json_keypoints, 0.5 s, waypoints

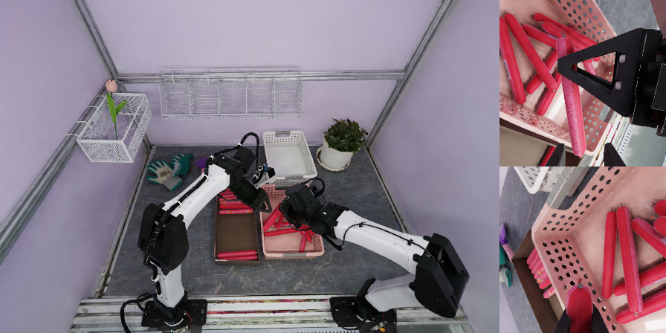R 303 -62 129, 59 31 -74, -49 -59 -64, 16. L 275 5 179, -18 -63 -75, -65 -50 58, 31. Camera -113 67 870, 64 -1 -77, -2 -100 0
{"right": {"points": [232.2, -99.6, 218.0, 312.0, -51.2, 140.5, 294.3, -72.8, 117.2]}, "left": {"points": [296.8, 80.9, 269.6, 258.3, -8.1, 194.3, 291.8, 17.5, 164.6]}}

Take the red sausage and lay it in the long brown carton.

{"right": {"points": [208.5, -107.2, 220.0, 302.7, -58.8, 161.7, 289.5, -71.1, 137.9]}, "left": {"points": [287.3, 82.5, 256.9, 252.6, -14.2, 189.7, 281.4, 12.6, 156.2]}}
